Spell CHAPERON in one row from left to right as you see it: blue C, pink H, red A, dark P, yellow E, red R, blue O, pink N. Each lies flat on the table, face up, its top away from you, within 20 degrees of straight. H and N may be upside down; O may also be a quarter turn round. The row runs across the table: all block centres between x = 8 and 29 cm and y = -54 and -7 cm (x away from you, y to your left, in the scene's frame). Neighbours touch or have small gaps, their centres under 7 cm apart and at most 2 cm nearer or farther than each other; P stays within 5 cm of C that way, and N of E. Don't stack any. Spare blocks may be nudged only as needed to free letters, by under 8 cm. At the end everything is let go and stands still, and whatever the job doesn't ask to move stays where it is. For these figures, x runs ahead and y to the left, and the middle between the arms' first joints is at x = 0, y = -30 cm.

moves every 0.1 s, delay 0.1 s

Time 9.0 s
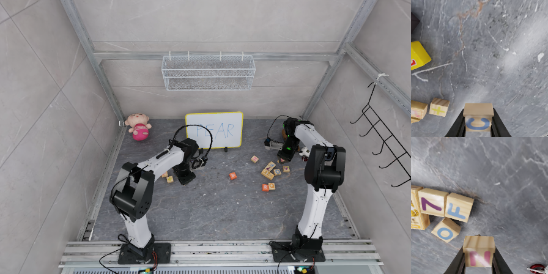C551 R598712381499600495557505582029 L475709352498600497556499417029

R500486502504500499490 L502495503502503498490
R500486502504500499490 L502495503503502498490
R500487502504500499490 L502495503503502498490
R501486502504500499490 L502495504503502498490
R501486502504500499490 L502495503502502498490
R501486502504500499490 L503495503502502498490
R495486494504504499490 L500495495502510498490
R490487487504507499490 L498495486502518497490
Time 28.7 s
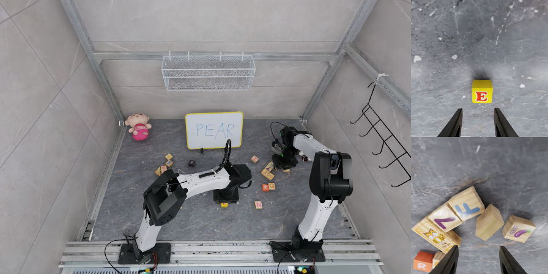C551 R592714370500600498599501517048 L519711329499600499600501500040

L500498497
L501498497
L501498497
L501498497
L501498497
L501498497
L501498497
R501500501505494501500 L498495501500508500512
R502499502510488502500 L495492506500516500513
R502496505515482504500 L489493514500523500507
R503487513520480505500 L484495521500527500500
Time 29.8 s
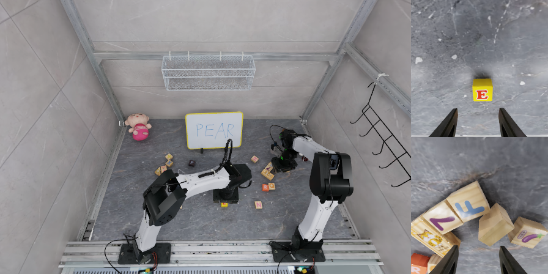C551 R592718367498600499597503524048 L519710329499600499600501491052

R504482520523478506500 L479498528500529500500
R503484520523477507500 L478499529500531500500
R501487518522477508500 L479499528500532500500
R500487517522476509500 L480499528500533500500
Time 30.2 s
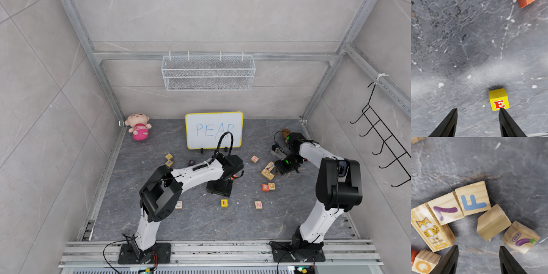C551 R594716368489599513591504542048 L512710339499600499595501468052

R499486518522476509500 L481499529500533500500
R499485518522476510500 L481500529500534500500
R498485517522475511500 L480503529500534501500
R498485516521475512500 L479506528499534501500
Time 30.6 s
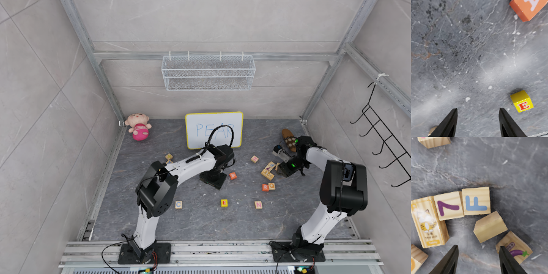C551 R595717371476594524581506559048 L506707349501600501582500443052

R497486514520475513500 L479508528499533502500
R496488513519475514500 L479510528498533502500
R495492511517475515500 L480513528498533503500
R495492512516475515500 L480514527497534503500
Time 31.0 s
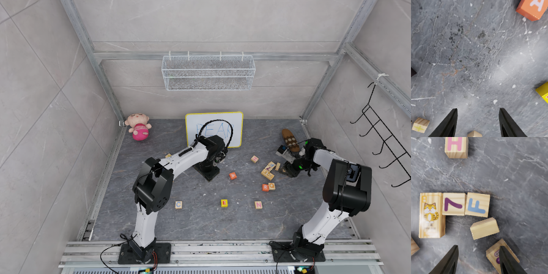C551 R597716372458586530566506575048 L499706359502600502564501423052

R495489512516475516500 L479514527497534503500
R495487510515475517500 L479514528497534503500
R491493506511482513500 L478514528497533503500
R486498503508488509500 L479514527497533503500
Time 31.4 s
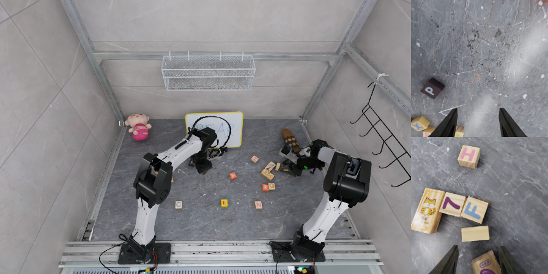C551 R598716377442575530549503587048 L493706369501600502540502408052

R483501502505493506500 L478515526497533503500
R484504503503496505500 L478515525497533503500
R488504503502497504500 L484515517497525503500
R490504503502498503500 L486515515496524503500
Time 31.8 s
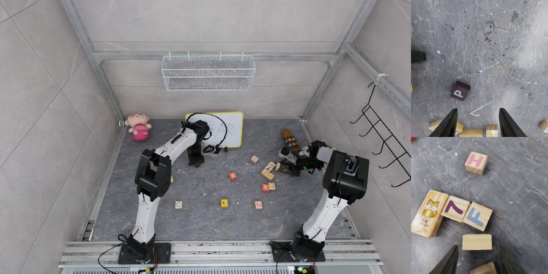C551 R595718377438573529545502589048 L486705378501600503515503401052

R491503503502499503500 L488515513496524503500
R491503503502499503500 L489516512496522502500
R492501503501499503500 L487519510496523502500
R494499503501500503500 L489520508496524502500
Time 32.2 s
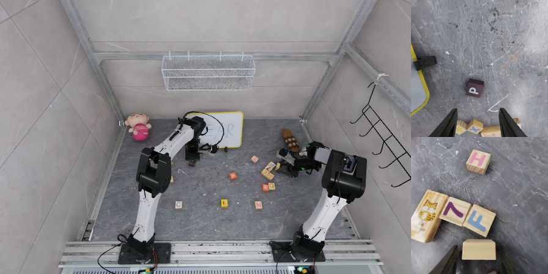C551 R594720377438573529544501590048 L483705382501600503495503400052

R495498502501500503500 L493520506496521502500
R495497502501500503500 L496522503496515502500
R495497501500500503500 L498523501496509502500
R495497501500500504500 L498525500496505502500
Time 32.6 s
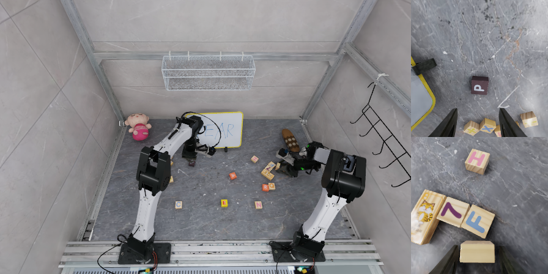C551 R594720377439573530544500590048 L482707384500600503481503402052

R495497501500500504500 L498527500496504502500
R495497501500500503500 L498528500496503501500
R495497501500500503500 L498527499496502501500
R495497501500500503500 L497526498496502502500
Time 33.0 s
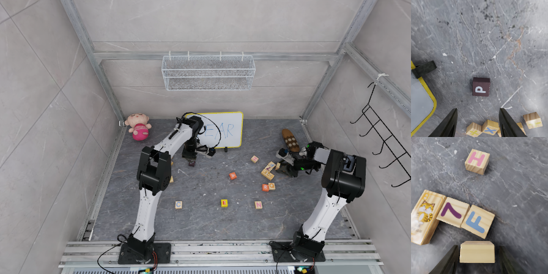C551 R594720377438573530544500590048 L482708384500600503479503402052

R495497501500499503500 L497524497495502502500
R495497501500499503500 L497524497495502502500
R495497501500500503500 L497523497495502502500
R496497501 L497523497495502502500
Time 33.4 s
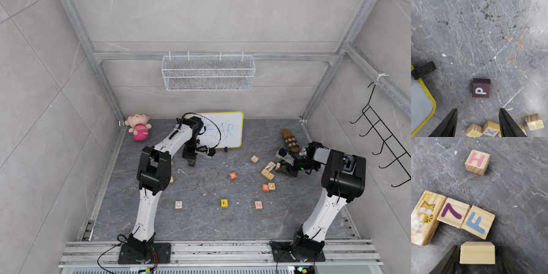C551 R593720377438573530544501590048 L482708384500600503479503402052

R496497501 L497522497496502501500
R496497501 L497522497496502501500
R497497501 L497522497495501501500
R496497501 L497520498496501501500
R496497501 L498520498496501501500
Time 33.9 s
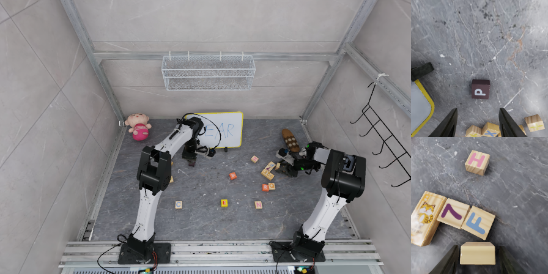C551 R593720377438572530544501590048 L482709384500600503479503402052

R497497501 L498520498496501501500
R497497501 L498520498496501501500
R497497501 L498520498496501501500
R497497501 L498520498496501501500
R496497501 L498518497496501501500
R497497501 L498513497497501501500
R498498500 L499506498
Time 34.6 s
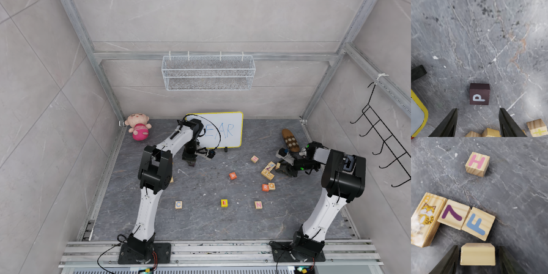C551 R593720377437572530544501590048 L482714384499600500478500402052

R498498500
R498499500
hold
hold
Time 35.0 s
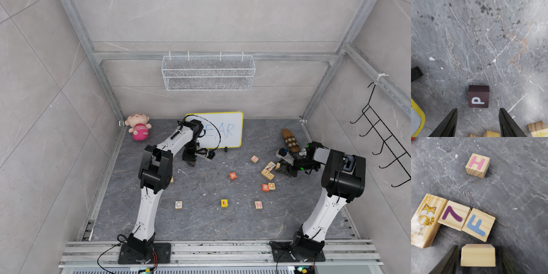C551 R593719378437571530544501590048 L482714384499600500478500402052

hold
hold
hold
hold
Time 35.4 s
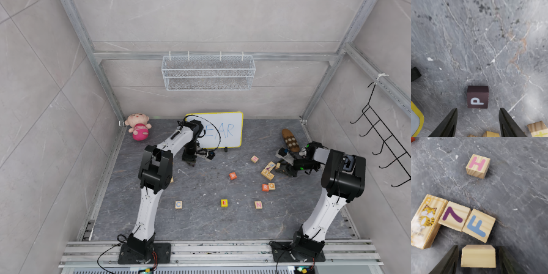C551 R592719378437571530544502590048 L482714384499600500478499403052

hold
hold
R500499500500500500460 L500506500500501500500
R501499500500499500460 L500513500500502500500
R501499500500499500471 L500517500
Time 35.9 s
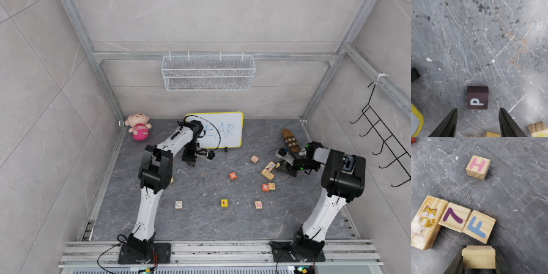C551 R592719378436571530544502590029 L481716383498600499477499403052

R501500500500500500472 L500517502
R501500500500500500472 L501516504
L501515504
L501515503
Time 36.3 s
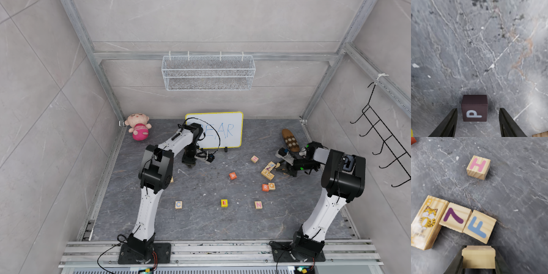C551 R592719377436571530544502590029 L481720383499600500476499403052

L501515502
L501514502
L501513502
R501497500 L500514502500500500460
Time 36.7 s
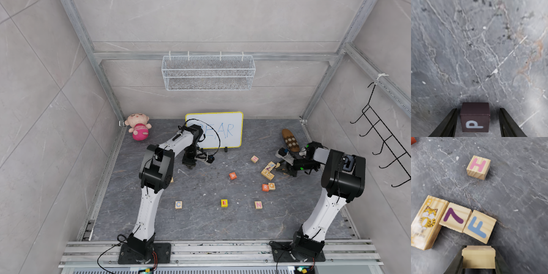C551 R592719377436571530544502590029 L481722383499600500476499403052

R502495500 L500515501499500500460
R502488500 L500512500499500500467
R502482500 L500510500499500500473
R502475501 L500497500499500500473
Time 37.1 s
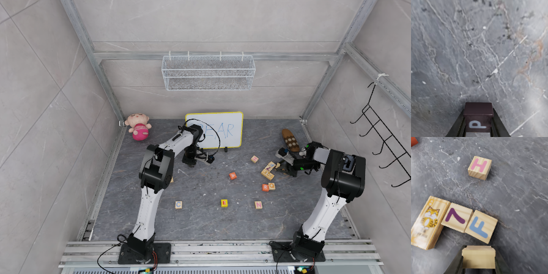C551 R592718377436571529544504590029 L481722383499600500476500403028

R502469501 L500483501499500500473
R502469501503499499490 L501476502
R502471501503499498490 L501472502
R501476501503499498490 L500475500
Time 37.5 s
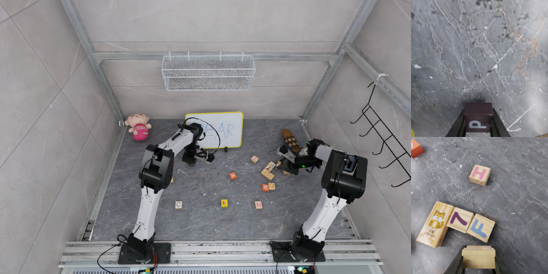C551 R592713377435571528544505590029 L482717384499600500476500403028

R501480500 L499479497
R502482500503500499490 L500480497
R502482501504500498490 L500480499
R502482503504500498490 L501480500
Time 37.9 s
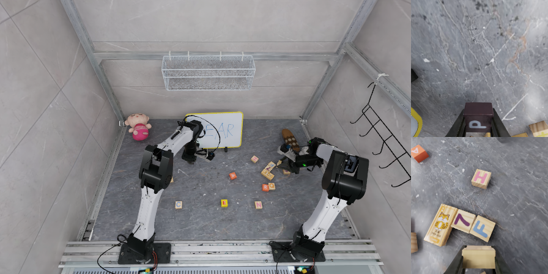C551 R592712377435571527544506590029 L481714383498600498476498403028

R503481503504500498490 L501479501
R503482503504500498490 L501479501
R502483503504500498490 L501482501
R502484502504500498490 L501485500
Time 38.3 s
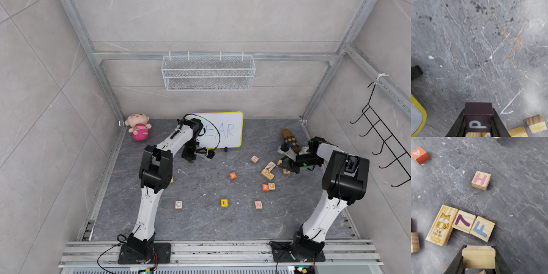C551 R592711377435571527544506590029 L481712383498600498476498403028

R502484503504500498490 L501487501
R502485503504500498490 L501488501
R502485503504500498490 L502487502
R503485503504500498490 L502488502
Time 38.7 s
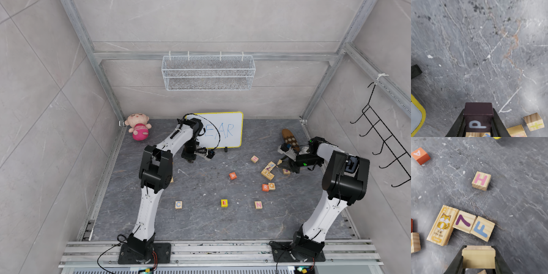C551 R592710377435571527544506590029 L481711383498600497476497403028

R503485503504500498490 L502488502
R503485503504500498490 L502488502
R502486503504500498490 L502488502
R503486503504500498490 L502488502
R503488503504500498490 L502489502
R502490502503500499490 L501491501
R502492501 L501493500
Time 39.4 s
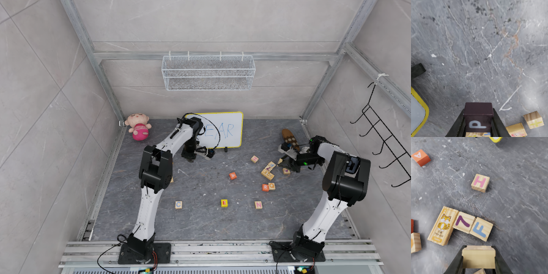C551 R592709377435571528544504590029 L481710384498600498476498403028

R502492501 L501494500
R502492501 L501494501
R502492501 L501494501
R502492501 L501494501
R502493501 L502494501
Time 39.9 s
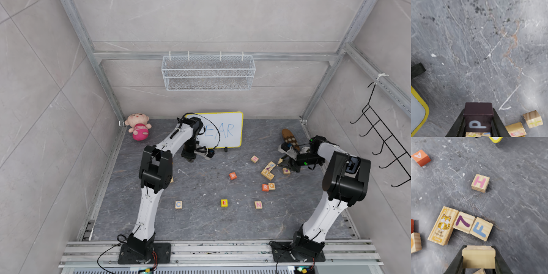C551 R592708377436571529544503590029 L481710383498600498476497403028

R501495501 L501494501
R501498501 L501494501
L501495501
L501495501
